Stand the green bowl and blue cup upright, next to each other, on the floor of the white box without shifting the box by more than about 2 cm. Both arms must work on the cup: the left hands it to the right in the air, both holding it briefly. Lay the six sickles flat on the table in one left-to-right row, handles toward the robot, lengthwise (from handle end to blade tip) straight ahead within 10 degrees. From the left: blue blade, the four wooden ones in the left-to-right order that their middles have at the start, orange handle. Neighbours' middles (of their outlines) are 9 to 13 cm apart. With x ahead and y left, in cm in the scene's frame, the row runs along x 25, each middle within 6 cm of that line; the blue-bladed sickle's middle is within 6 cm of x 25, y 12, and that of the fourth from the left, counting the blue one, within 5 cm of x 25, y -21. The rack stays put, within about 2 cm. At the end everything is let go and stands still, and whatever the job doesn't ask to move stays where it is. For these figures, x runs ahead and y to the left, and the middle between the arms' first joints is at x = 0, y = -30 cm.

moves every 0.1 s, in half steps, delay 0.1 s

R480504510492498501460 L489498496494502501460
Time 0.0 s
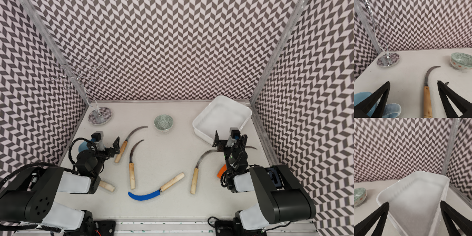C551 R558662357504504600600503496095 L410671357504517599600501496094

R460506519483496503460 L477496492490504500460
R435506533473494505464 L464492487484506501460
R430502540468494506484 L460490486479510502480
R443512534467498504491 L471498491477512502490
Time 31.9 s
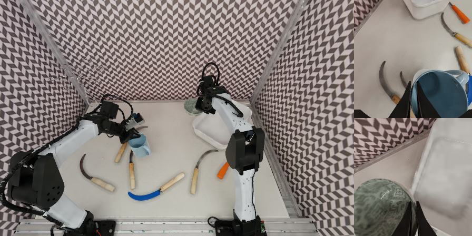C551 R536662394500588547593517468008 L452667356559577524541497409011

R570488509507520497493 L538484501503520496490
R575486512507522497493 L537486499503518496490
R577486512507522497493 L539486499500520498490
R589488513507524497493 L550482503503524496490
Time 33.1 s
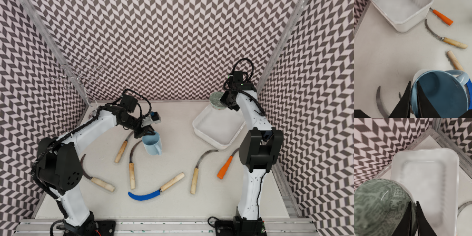C551 R570657397513586550580520444008 L471665358564577509516498401011

R557604513494522497493 L552488495499526496490
R544620512495522495493 L550488493499526496490
R528622511497518495493 L546488494498524498490
R519596516501514496493 L532490490498518498490
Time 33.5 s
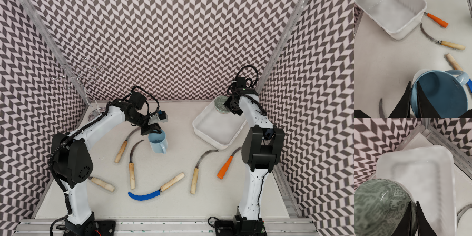C551 R577670396517588545575518436008 L479664359565576502504499400010

R515578519503510496493 L530490489496518497490
R513566519505508495493 L528490489496518497490
R511566516503508494493 L530490493496518497490
R511570508499506496493 L527492489496516497490
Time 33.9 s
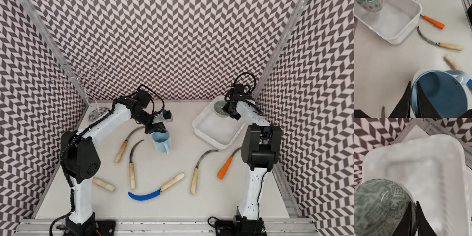C551 R577677398518587546573519435008 L484664360565576498497500400010

R511566506499506496493 L521492488496514497490
R511560506499506496493 L514492488496512497490
R509556504497506495493 L516492491496510497490
R509554504497506495493 L516492491496510497490
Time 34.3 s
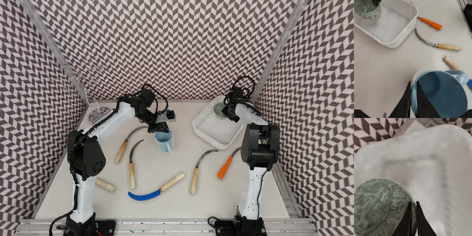C551 R577681398518586547573520435008 L487663360565576495493499400010

R510556502497506495493 L518492491496512497490
R510560500497506495493 L518492491496512497490
R511558498495506495493 L514494490496510497490
R511552498495506495493 L508494487496508497490
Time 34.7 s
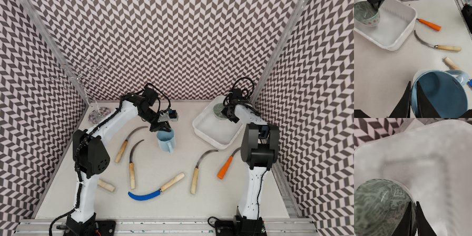C551 R577684399518586547573520435008 L489663360565576493489500401010

R510544500495504495493 L505494487496506497490
R509540498497504495493 L502494490496504497490
R509540498495504495493 L501494492496504497490
R509540498495504495493 L501494492496504497490
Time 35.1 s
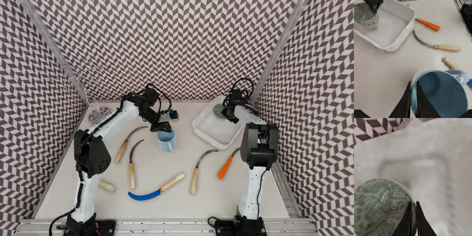C551 R577685399519586547573520435008 L490663360565576492488499401010

R509534498495504495493 L503494493496504497490
R507522497 L503494494
R504508499 L501496496
L501500496
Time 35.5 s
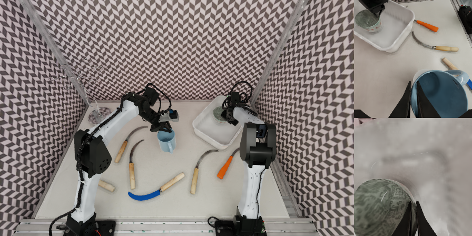C551 R578690398521587544572517433008 L490662359565575490487498401010

R500496502
hold
hold
hold
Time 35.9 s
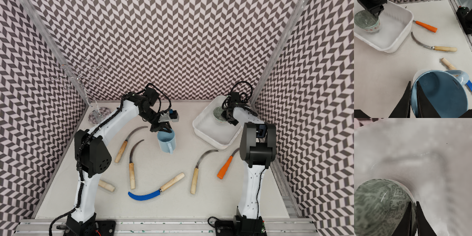C551 R579690399522587545572517433008 L490662359566575489486498401010

R498498500500500502533
R498496500500500502533
R498494498500500500524
R497494493
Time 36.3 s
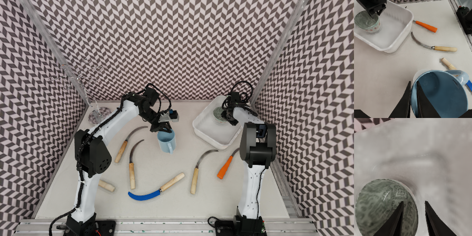C551 R579689399522586546572518433039 L490662359565575489486498401010

R497458493
R497424493498498500500
R492380486499488496500
R486350477501480494500
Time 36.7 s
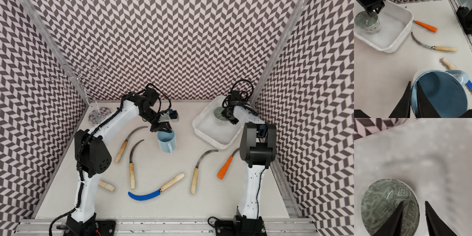C551 R579683401522586547572519433039 L490662359565575489486498401010

R466370451499474492500
R447400433498472491500
R433438420496470491500
R449478436491476492500
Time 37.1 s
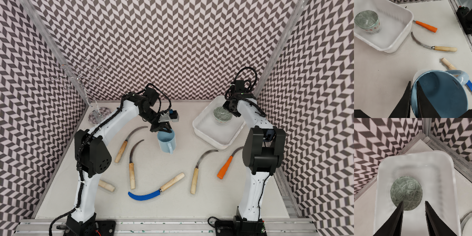C551 R573664395520582553579518442039 L490662359565575489486498401010

R454494439493478493500
R454494441498478491500
R444488429499476492500
R454472451503480493500
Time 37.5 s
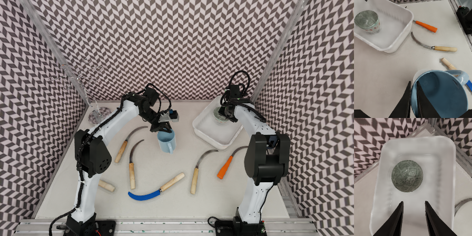C551 R565666384517584551585514450039 L490662359565575489486498401010

R453464455510480492500
R454472451508480491500
R448484431504478489500
R458482452504482491500
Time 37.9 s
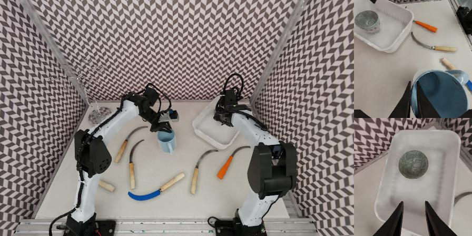C551 R556663377513582556590513459039 L490662359566575489486498401010

R458480452506482491500
R459482448508482491500
R450486432506480491500
R459484448505482493500
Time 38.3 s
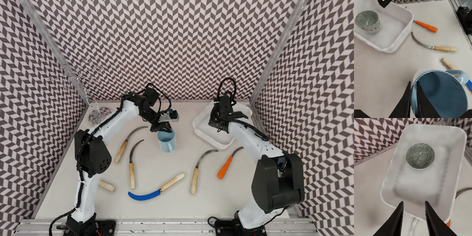C551 R548662368510580559594511468039 L490662359566575490486498401010

R460480454507484493500
R460486450508482491500
R453490434506480489500
R461488446504484491500
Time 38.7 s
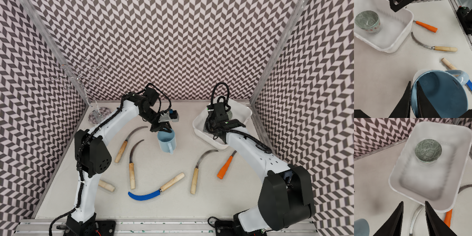C551 R539660360506578563597510478039 L490662359566575490486498401010

R464484451505484493500
R463488446506484491500
R454494430504480491500
R463494446503484493500
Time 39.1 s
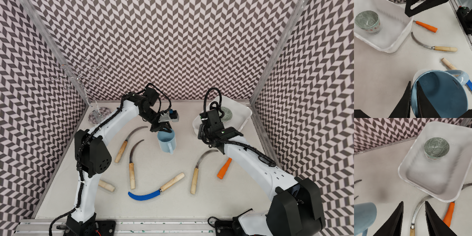C551 R531657352501575566599509488039 L490662359566575490486498401010

R469492449505486493500
R466496445504488491500
R456496431506484491500
R467494447503488493500
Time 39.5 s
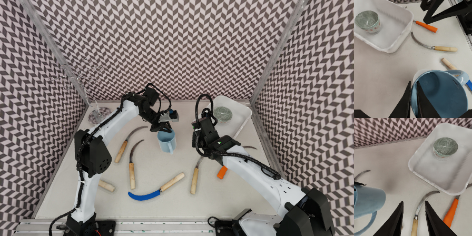C551 R522655344495572569600507499039 L490662359566575490486498401010

R475498447503490493500
R472500444504490491500
R460502430504484491500
R476500445501488492500
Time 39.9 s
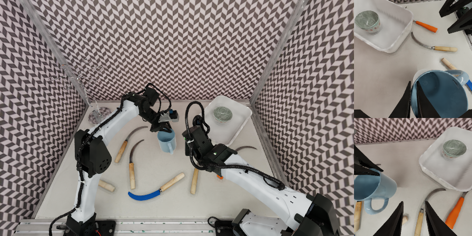C551 R513654336489569571599506509039 L490662359566575490486498401010

R481500448503492493500
R476502445504490491500
R462502432504486489500
R479504447504490491500
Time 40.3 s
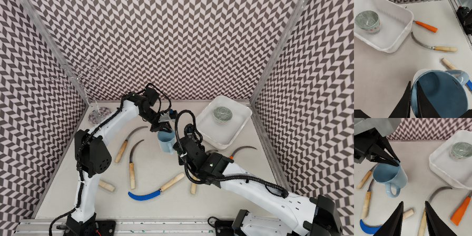C551 R505652327482567572598505519039 L490662359566575490486498401010

R480510464504492491500
R478518476506492491500
R469520478506490491500
R465526481506490491500
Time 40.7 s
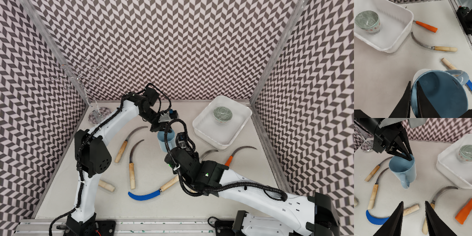C551 R499652322478565573596503526039 L490662359566575490486498401010

R479522490503494493500
R491522504503496493500
R499522514503496494500
R501526518503496493500
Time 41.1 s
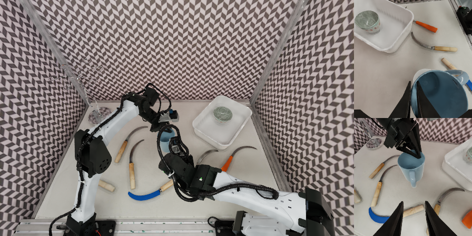C551 R494654321475563573596503529039 L490662359566575490486498401010

R499528516501494492500
R497526514501492492500
R496524511501492494500
R496524511499492494500
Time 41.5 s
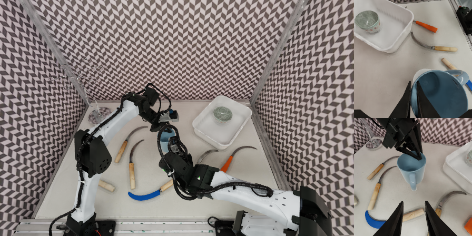C551 R494656324475562575595501531039 L490662359566575489486498401010

R496524509499492494500
R499520506499492494500
R500520500497494493500
R502518498497494493500
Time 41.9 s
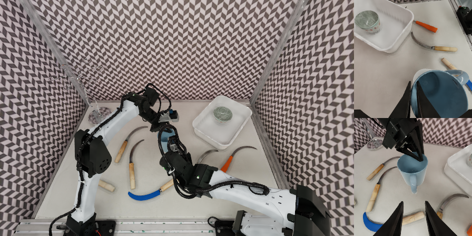C551 R493657325474561575595501532039 L490662359566575489486498401010

R503516496497496493500
R505516497497496493500
R505518497495496493500
R505516497495498495500
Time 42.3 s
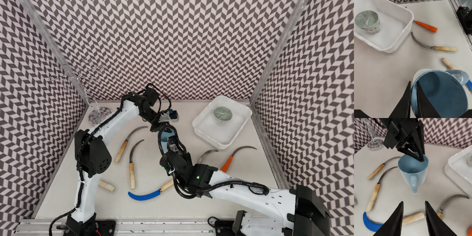C551 R493657325474561575594500533039 L490662359566575489486498401010

R504512499
R503510496
R505508497
R504506499
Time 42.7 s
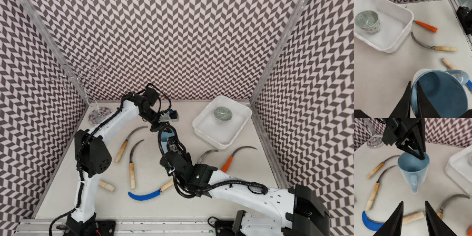C551 R493658325474562574594500534039 L490662359566575489486498401010

R502504498
hold
hold
hold
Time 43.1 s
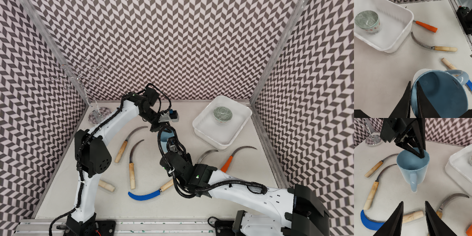C551 R494659325474563573594499534039 L490662359566575489486498401010

hold
R500496500
R500496502
R500496502
R500496502
R500496500
R493506517
R490516531
R485520538502498500500
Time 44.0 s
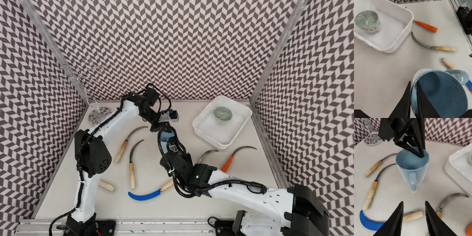C551 R494661326476564573595498533039 L490662359566575489486498401010

R480510529504496503500
R477500524505494505500
R480498523505496507500
R481500523505496507500
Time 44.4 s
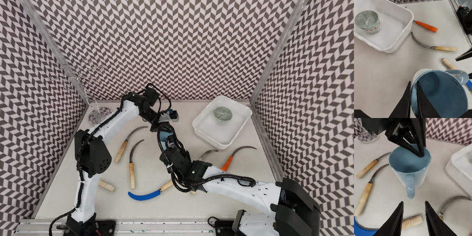C551 R493664330477565573594497533039 L490662359566575489486498401010

R481500523505496507500
R480500521505496505500
R482500519503496505500
R482502519503498505500
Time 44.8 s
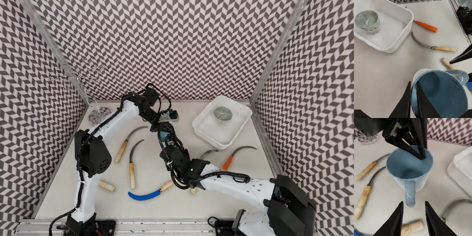C551 R492666333476565573594497533039 L490662359566575489486498401010

R485496517503498505500
R485490514505498507500
R486486510505498507500
R486484510505498507500
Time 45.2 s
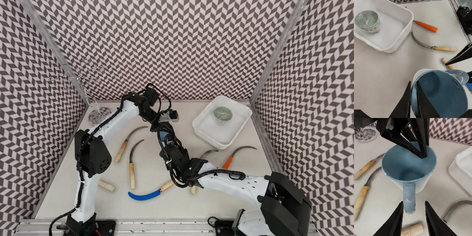C551 R492668334476565572594498533039 L490663359566575489486498401010

R486484508505498505500
R486486508505498505500
R489486506503498505500
R491488504
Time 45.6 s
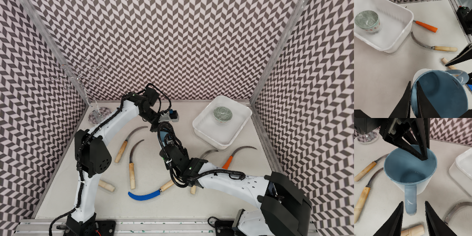C551 R491667335475564573594498534039 L490663359566575489486498401010

R493492503
R498496502
hold
hold
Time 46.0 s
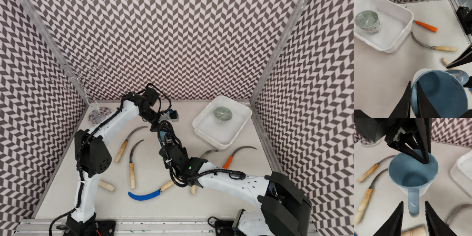C551 R490666335474563573594499534039 L490663359566575489486498401010

hold
R500502500500500500461
R500502500500500500461
R500502500500500500482
R500500500500502502487
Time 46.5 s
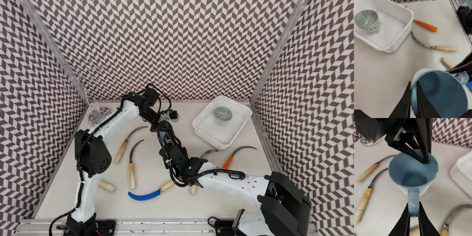C551 R490666335474563573594498535013 L490663359565575490487498401010

R500500500500502502487
R500500500500502502487
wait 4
L500496500500500498535
L500496500500500498535
L498494500500500498526
L496492501
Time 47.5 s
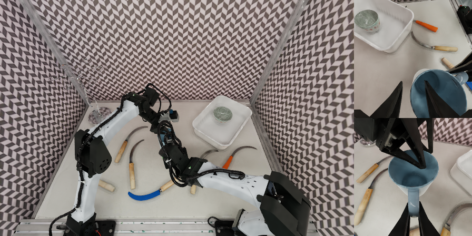C551 R490666335474563573594500533013 L490663359565575490487498401044

L473472501500496500500
L451452503500492500500
L451446501500492500500
R502476500 L431436497504480503500
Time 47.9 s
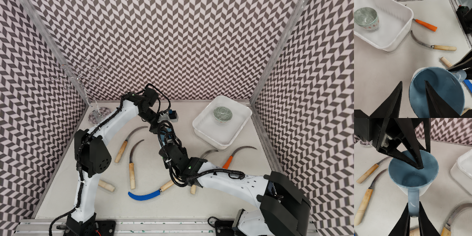C551 R490666335474563573594500533013 L486663359564576489489495401044

R504454501 L423428490507470503500
R504448503 L430434485507470503500
R526440513502496498490 L430448495509466506500
R551440524502492498490 L433472502509464508500
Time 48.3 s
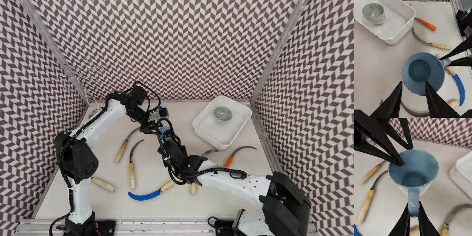C551 R489662336473563573594500535013 L477654356565576497500496400044

R567438531500490498490 L427492497504462511500
R574442542504490503490 L420500495502460513500
R564460536502482502490 L425490500506460511500
R563482532500476500490 L427486499508460510500
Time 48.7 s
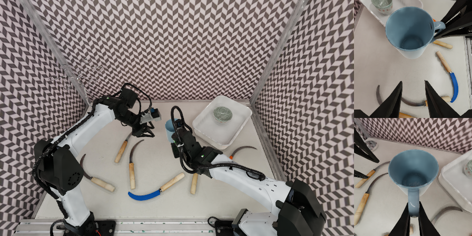C551 R503654344474562574594500534013 L467656352561579505516493402044

R538494515498476498490 L446482504509470508500
R534498512498474500490 L444484504509468508500
R538500515500472500490 L441488501509466508500
R554500524500472502490 L428494493506462509500
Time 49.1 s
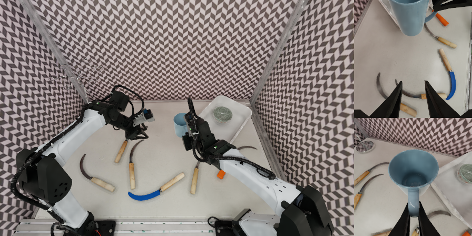C551 R512654350469564571592500540013 L460656349557581513530494405044

R542498516502478502490 L443486500507470507500
R532498514502476502490 L442484504509468508500
R531498518502472502490 L439490501507466507500
R546498529502472502490 L427498490504462509500
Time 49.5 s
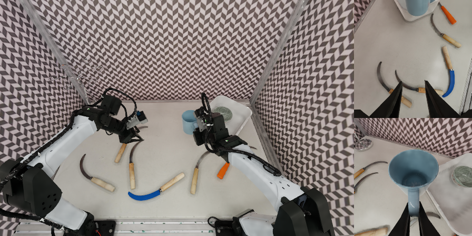C551 R522654355465564569589500545013 L452656347553582520542495409044

R536498525502478502490 L441490499505470507500
R528492526502474502490 L443488500507470507500
R528488526501472504490 L440492497504468509500
R542488534501470504490 L427498488502462511500
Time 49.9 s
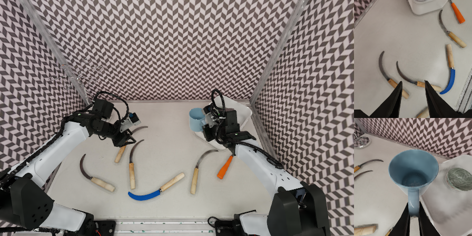C551 R532654362462564567587500549013 L445657344548584525554495416044

R534494523501476504490 L440492495504468509500
R529500518499474504490 L440492495504468509500
R529500520499472504490 L436494492502468509500
R543496530499472506490 L425498488502462511500
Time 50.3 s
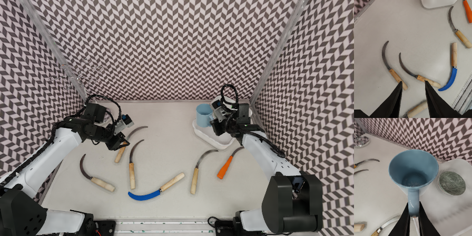C551 R542654368458564565584499555013 L437658342542586530564495424044

R533496520499478506490 L440494493502470509500
R526514513497476506490 L439494489502468509500
R524530511497472506490 L435498486501466508500
R531542520497470507490 L424502480498462510500
